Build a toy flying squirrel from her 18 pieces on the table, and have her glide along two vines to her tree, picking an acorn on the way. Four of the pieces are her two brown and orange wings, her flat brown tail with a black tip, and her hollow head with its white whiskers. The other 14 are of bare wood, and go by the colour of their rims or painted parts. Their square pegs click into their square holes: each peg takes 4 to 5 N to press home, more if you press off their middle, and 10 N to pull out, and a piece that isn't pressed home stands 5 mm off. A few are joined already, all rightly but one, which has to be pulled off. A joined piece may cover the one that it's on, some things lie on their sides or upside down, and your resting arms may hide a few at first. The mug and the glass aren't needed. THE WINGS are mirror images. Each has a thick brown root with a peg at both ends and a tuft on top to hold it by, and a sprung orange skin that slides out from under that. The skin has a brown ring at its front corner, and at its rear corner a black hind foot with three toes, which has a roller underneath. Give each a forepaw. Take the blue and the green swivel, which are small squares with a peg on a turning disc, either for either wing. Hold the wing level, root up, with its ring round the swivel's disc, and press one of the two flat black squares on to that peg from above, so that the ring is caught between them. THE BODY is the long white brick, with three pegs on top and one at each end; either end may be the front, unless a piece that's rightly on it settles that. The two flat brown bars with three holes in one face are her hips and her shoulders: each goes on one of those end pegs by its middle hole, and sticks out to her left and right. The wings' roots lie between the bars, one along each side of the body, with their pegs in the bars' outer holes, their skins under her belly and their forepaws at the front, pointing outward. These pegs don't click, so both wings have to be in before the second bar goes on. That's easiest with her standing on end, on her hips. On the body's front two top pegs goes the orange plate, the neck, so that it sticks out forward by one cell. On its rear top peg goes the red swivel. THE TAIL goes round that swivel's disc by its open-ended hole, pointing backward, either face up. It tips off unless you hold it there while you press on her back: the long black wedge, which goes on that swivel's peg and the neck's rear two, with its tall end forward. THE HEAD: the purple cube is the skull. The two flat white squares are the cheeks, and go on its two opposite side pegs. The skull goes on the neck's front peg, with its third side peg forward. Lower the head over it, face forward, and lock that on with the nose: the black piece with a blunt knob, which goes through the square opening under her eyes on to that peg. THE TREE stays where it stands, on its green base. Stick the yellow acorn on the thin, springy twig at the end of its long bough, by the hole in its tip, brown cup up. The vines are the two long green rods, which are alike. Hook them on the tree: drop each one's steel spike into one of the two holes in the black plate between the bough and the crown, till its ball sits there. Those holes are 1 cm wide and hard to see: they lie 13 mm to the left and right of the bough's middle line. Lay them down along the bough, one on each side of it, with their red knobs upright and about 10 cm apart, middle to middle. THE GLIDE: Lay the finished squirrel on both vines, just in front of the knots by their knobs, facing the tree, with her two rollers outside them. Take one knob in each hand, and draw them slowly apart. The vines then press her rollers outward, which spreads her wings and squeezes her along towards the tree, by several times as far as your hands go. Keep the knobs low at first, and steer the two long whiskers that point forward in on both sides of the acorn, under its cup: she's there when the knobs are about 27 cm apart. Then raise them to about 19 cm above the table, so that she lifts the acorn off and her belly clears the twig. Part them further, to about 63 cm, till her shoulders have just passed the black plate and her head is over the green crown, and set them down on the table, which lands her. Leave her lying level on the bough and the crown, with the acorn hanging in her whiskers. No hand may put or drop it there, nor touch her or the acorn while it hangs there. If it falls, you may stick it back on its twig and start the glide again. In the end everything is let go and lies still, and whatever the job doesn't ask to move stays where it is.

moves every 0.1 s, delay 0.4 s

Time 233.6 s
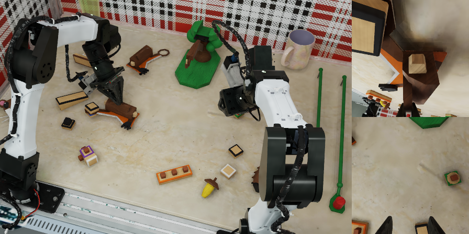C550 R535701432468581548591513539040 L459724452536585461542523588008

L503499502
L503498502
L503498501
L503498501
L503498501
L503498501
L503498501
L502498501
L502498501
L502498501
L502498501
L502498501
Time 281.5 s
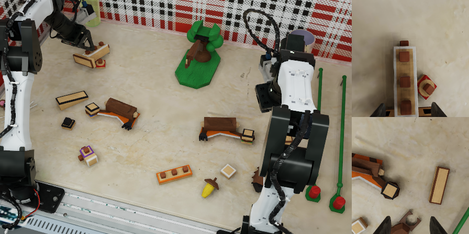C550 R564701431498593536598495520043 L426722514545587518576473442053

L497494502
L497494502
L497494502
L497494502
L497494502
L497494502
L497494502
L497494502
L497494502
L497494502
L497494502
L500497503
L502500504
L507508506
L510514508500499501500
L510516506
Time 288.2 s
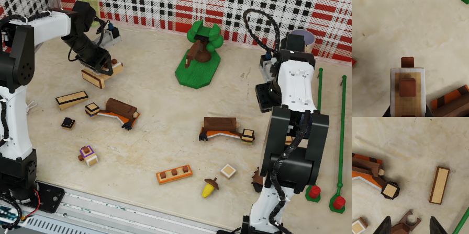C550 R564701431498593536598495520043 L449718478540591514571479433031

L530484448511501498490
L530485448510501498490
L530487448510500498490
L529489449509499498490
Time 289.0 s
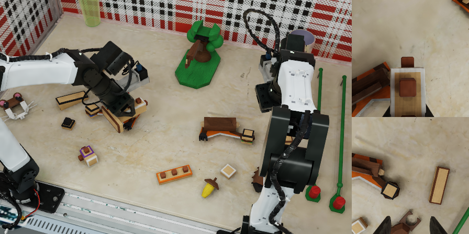C550 R564701431498593536598495520043 L470716435539590519559492419031

L518525489507494495490
L515522499506494494490
L513512507505494493490
L512506510505495492490
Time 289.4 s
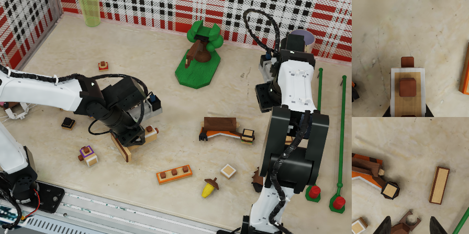C550 R564701431498593536598495520043 L478723416537591520554497416031

L510501510505497493490
L508499509504497494490
L506498508503498496490
L504497506503498497490
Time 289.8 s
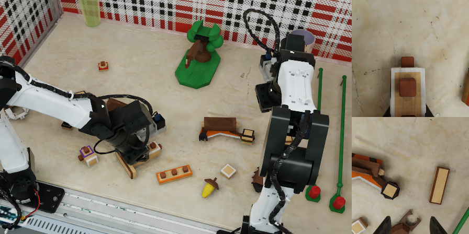C550 R564701431498593536598495520043 L480733411536590523556499417031

L502497505503498497490
L501497505503498498490
L501497505502498498490
L501497505502498498490
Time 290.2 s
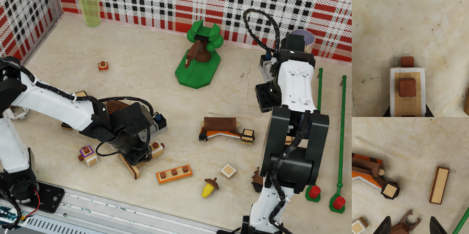C550 R564701431498593536598495520043 L481734412539589525556499417031

L501497505502498498490
L501497505502498498490
L501497505502499498490
L501497505502499498490
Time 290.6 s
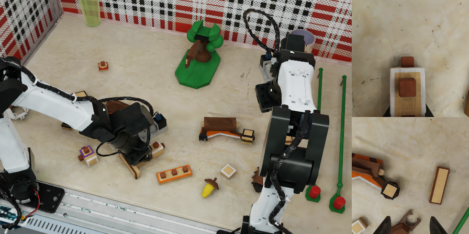C550 R564701431498593536598495520043 L482734413539588525557498418031

L501497504
L501497503
L501497503
L501497503
L501497502
L501497502
L501497501
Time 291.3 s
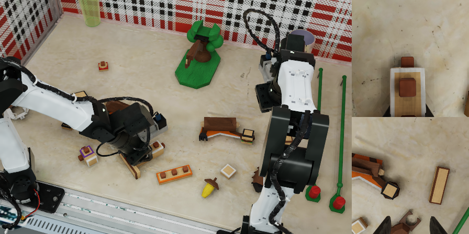C550 R564701431498593536598495520043 L482734413540588526557498418031

L501497501
L501497501
L501497501
L501497501
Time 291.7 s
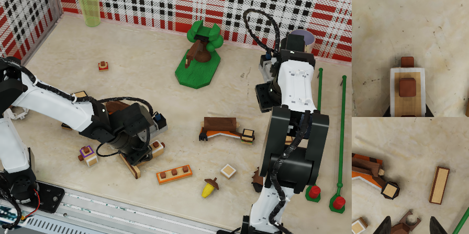C550 R564701431498593536598495520043 L482734413540588527557499418031

L501497501
L501497501
L501497501
L501497500
L501498500
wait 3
R484503498495506502510 L500500500500500500514
R468507495490513505510 L500499500500500500514
R448511492483521508506 L499495499500500500513
R436514490478528510500 L497492498
R434517488474534511500 L492481495
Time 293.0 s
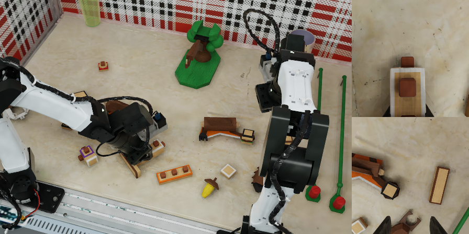C550 R564701431498593536598495519045 L482734413540587527557499418031

R434519483472538511500 L487474492
R434519481471540511500 L482465493499499503500
R432517480470540511500 L480460495499498504500
R429516480470540512500 L472460509498493505500
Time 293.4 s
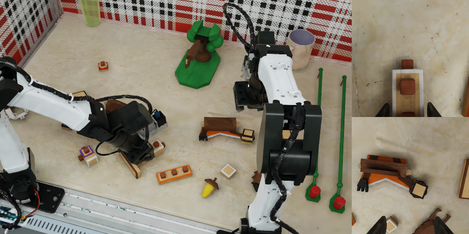C550 R547703430494597523600505505053 L482731413542586528557498418044

R427516480470539512500 L463464522497489506500
R426515479469539512500 L452473535497485507500
R425515479468539512500 L448479540496484507500
R428515480470536511500 L449482539495485507500
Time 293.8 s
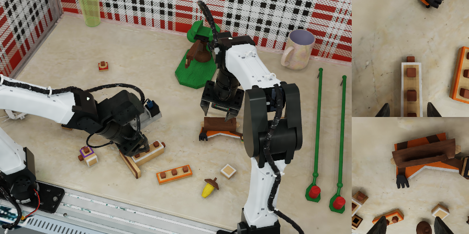C550 R526709427488599502595512471053 L479719413545584530558498419044

R432516481472533510500 L452481538495487505500
R447519484479525508500 L459480533495489504500
R460522488485517506500 L464480528496491503500
R475521490490510503500 L480487512496497502500
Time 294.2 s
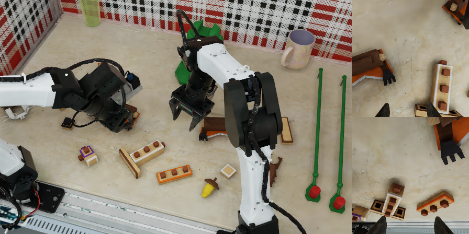C550 R504714423473595484577512438053 L466708426537585538573499432044

R484522490492506501500 L492494501495502502500
R490517491493503500500 L499501493495504502500
R493513492494501500500 L501500493495504501500
R495510492494500500500 L503499494496504501500
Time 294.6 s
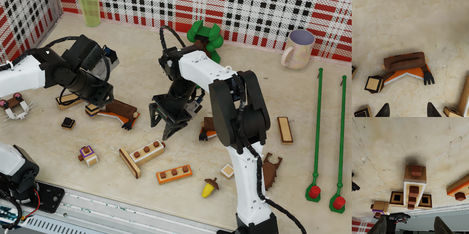C550 R489718419461589477560506420053 L452701440528585544585500447044

R496510491494500499500 L503499495497503500500
R497510491494499499500 L504498496497503500500
R497510490494499499500 L503498496497503500500
R497510490494499499500 L503498496497503500500
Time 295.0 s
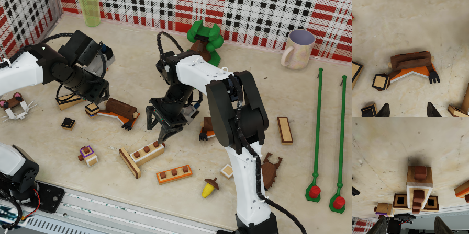C550 R486720419458588477557505418053 L450701441527586543585500447044

R497510490494499499500 L504498496497503500500
R497510490494499499500 L504498496497503500500
R497510490494499499500 L504498496497502500500
R498510490494499499500 L503498496497502500500
R498509490494499499500 L503498496497502500500
R499506492496499499500 L503498496497502500500
R500503494497499499500 L503498496497502500500
R500502494497500499500 L503498496497502500500
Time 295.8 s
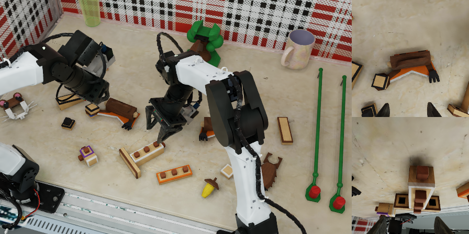C550 R486721419458588477557505418053 L450701441527586542584500446044

R501502494497500499500 L503498497497502500500
R501502495497500499500 L503498496497502500500
R501502495497499499500 L503499497497502500500
R500502495497499499500 L502501497497502500500
R500502495 L502501497497502500500
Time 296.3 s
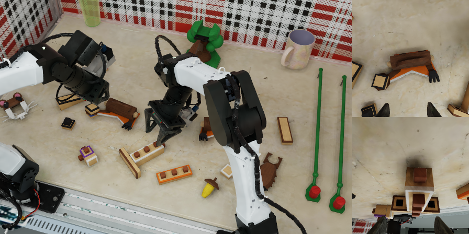C550 R485722418458587475557503418053 L450701440527587542584500446044

R500502495 L502501497
R500501495 L502501497
R500501495 L502501497
R500501495 L502501498
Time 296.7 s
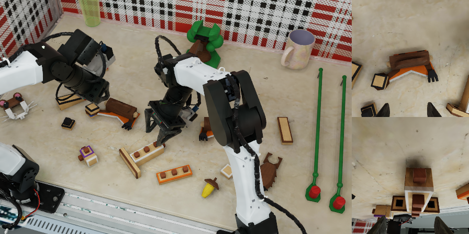C550 R485722418458587474557503418053 L450700440527587542584500446044

R500501495 L502501498
R500501495 L502500498
R500501496
R500500497
hold
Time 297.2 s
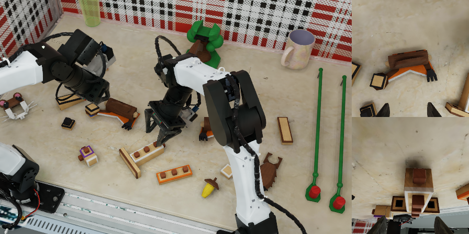C550 R485722418458587474557503418053 L450700440528587541584499445044

hold
hold
R498502500
R497505498
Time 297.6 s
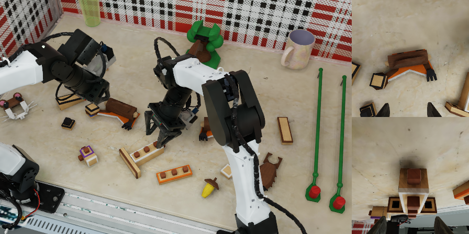C550 R485723417459587472557500418053 L450700440528587541583499445044

R494513494
R492519492500500501500
R493517494
R492515498
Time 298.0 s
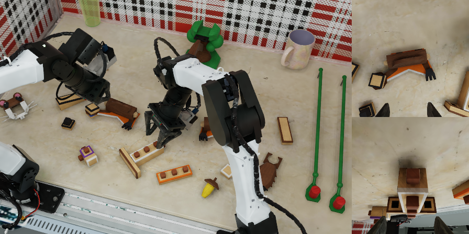C550 R485723416459587471557500418053 L451700439528587539583498444044

R493514500
R494515499
R495512499
R495511500
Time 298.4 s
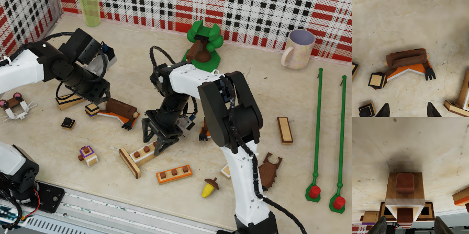C550 R483727413460586470559499419053 L451700439528588539583498444044

R496510500
R496511499
R497510499
R497510500
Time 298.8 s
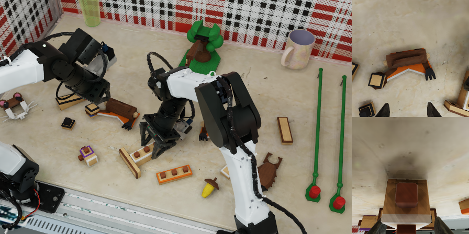C550 R482730412459586470558500419053 L451700439528588539583498444044

R498509500
R498507500
R499506500
R500504500
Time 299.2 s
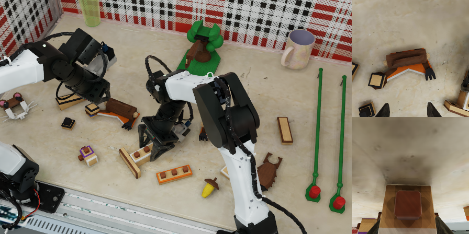C550 R481732412459586471558500419053 L451700439528588539583498444044

R500504500
R501504500
R501504500
R500504500
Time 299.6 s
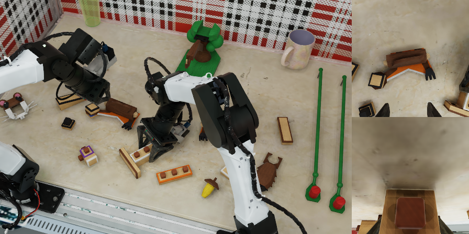C550 R480733412459586471558500419053 L451700439528588539583498444044

R500504500
R501504500
R501504500
R501504500
R501504500
R501504500
R500503500
R500502501
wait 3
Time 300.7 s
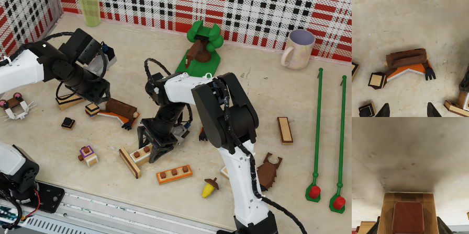C550 R480734412459586471558500419053 L451700439528588539583498444044

hold
R501501500499500500460
R500500500499500500460
R500500500499500500465
R501500500500500500470
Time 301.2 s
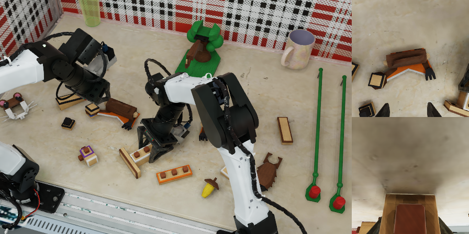C550 R480734412459586471558501418053 L451700439528588539583498444044

R500500500500500500470
R500500500500500500470
hold
hold
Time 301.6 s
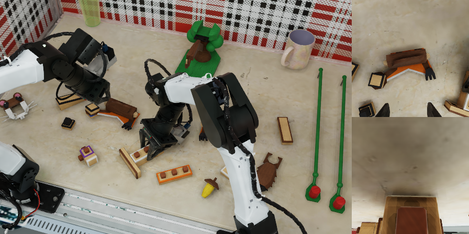C550 R480734412459586471558501418031 L451700439528588539583498444044

R501493500
R501486500
R503469503505497495490
R505452507512495491490
R508448518527489483490
R514450523539484476490
R520458527547481470490
R525465533551481466490
R527469540553481464490
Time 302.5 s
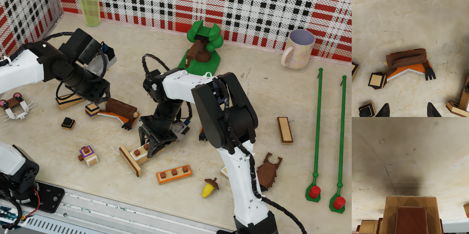C550 R480730413464589473559500419031 L451700439528588539583498444044

R529470544555481464490
R528466548557481464490
R525459552560480465490
R519455552559482469490
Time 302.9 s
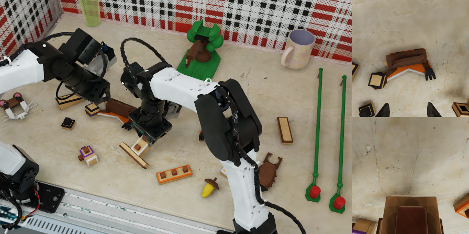C550 R482721416491599505575510435031 L451700439528588539583498444044

R514453552557483473490
R509462544546490481490
R504471536536495489490
R499476527525499495490
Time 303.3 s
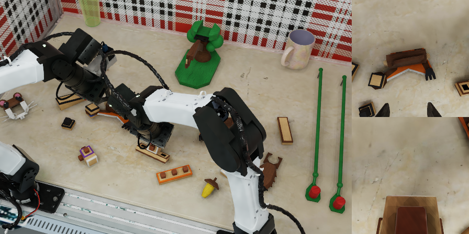C550 R490722422517586547591504460031 L451700439528588539583498444044

R498480521519501498490
R498481517515502499490
R500481513512503500490
R501481511511503500490
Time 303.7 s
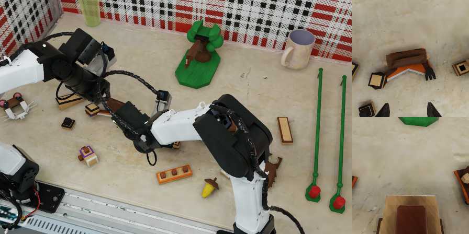C550 R493721430521562575597497475031 L451700439528588539583498444044

R502480510510504500490
R502481509510504499490
R503481509509504499490
R503481509509504499490
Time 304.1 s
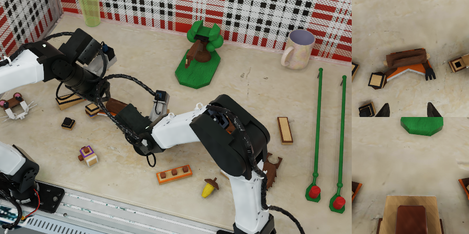C550 R492721432520557579597498477031 L451700439528588539583498444044

R502481509509504500490
R502481509509504500490
R502481509509504500490
R502481509509504500490
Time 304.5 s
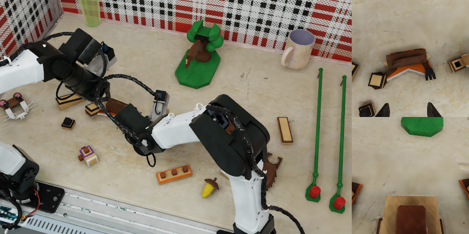C550 R492721432520557580597498477031 L451700439528588539583498444044

R502481509509504500490
R502482508509503500490
R501484507507503500490
R500487505505502500490
R500490504504501500490
R499491503503501501490
R499491503503501501490
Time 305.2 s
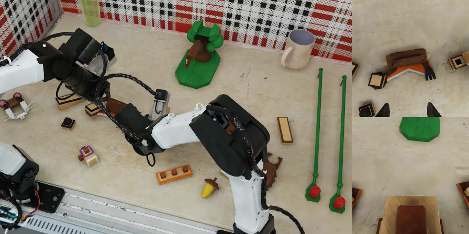C550 R493719433522554582597498475031 L451700439528588539583498444044

R499492503
R499492503
R499492503
R499492503
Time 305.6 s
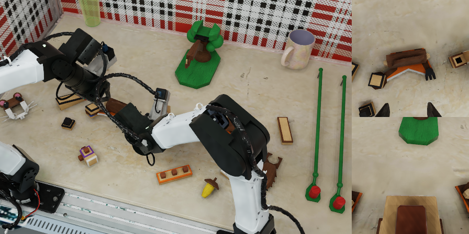C550 R493719434523552582597498474031 L451700439528588539583498444044

R499492503
R498492503
R498493502
R499494502
R499496501
R499501501
R499505502
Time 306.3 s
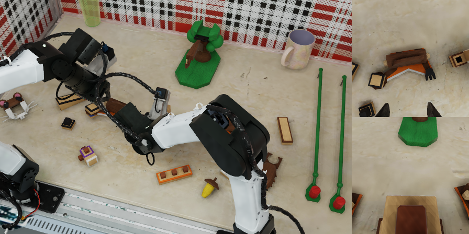C550 R493718434523551583596498474031 L451700439528588539583498444044

R500506502
R501509501
R502513500
R503516499
R504516498
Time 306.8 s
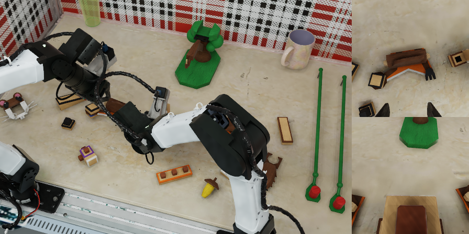C550 R492717435523550583596500474031 L451700439528588539583498444044

R505516498
R505515497
R505513497
R506512497
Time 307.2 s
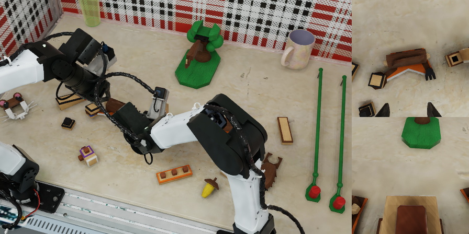C550 R492718435522549584596502474031 L451700439528588539583498444044

R506510497
R506510497
R506510497498500497490
R506510496498500497490
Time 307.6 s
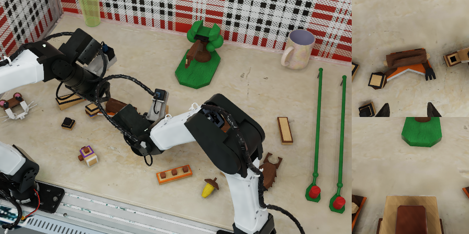C550 R491720436522549584596502474031 L451700439528588539583498444044

R506510496498500497490
R506510496498500497490
R506510497498500498490
R506510497498500498490
R505509497498500498490
R503507498
R503507498
